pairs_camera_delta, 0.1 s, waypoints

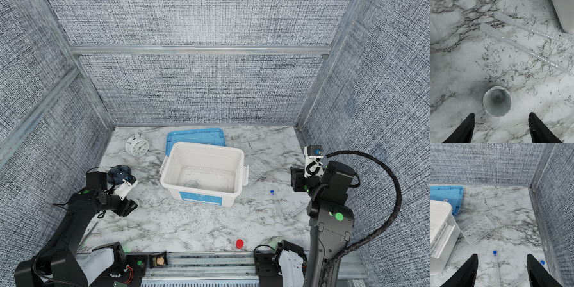R 291 88 672, 3 -33 94, 100 -2 -4, 54. L -361 249 836, 22 29 93, 87 38 -32, 63. Camera 877, 0 -64 -77

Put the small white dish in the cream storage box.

R: position x=-1 y=+0 z=+0 rotation rx=+0.2 ry=+0.2 rz=-0.1 grip=+1 | L: position x=+0 y=-9 z=+7 rotation rx=+4.1 ry=+0.7 rz=+0.1 grip=-1
